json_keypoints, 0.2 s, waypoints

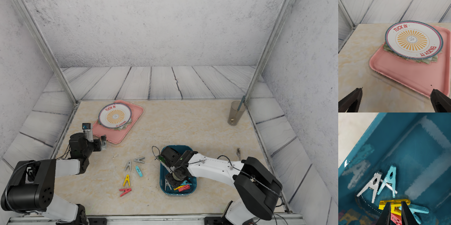R 182 -87 48, 18 11 -98, 66 -75 3, 17. L 390 326 89, 89 5 -45, 4 -100 -2, 93. Camera -153 -57 875, 67 0 -74, -1 -100 0
{"right": {"points": [161.5, -101.0, 165.7, 170.4, -73.5, 47.8, 194.6, -101.1, 48.9]}, "left": {"points": [283.1, 320.6, 143.6, 392.4, 269.6, 87.9, 387.4, 383.0, 90.1]}}

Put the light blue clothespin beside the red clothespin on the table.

{"right": {"points": [161.4, -102.7, 164.3, 169.7, -71.4, 47.3, 193.5, -98.5, 47.3]}, "left": {"points": [283.1, 320.6, 143.5, 392.4, 269.2, 88.0, 387.4, 383.3, 90.1]}}
